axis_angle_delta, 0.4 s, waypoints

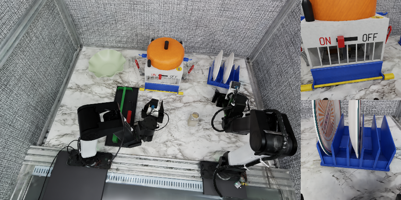R 381 -338 101, 94 -10 -34, -11 -99 -1, 95. L 271 19 134, 98 -19 -7, -19 -98 -1, 44. Camera -161 22 871, 51 3 -86, 9 -100 1

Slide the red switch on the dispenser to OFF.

left position: 2.0 -0.7 -0.2; rotation: 0.56 0.65 -0.51 0.5; gripper: 4.4
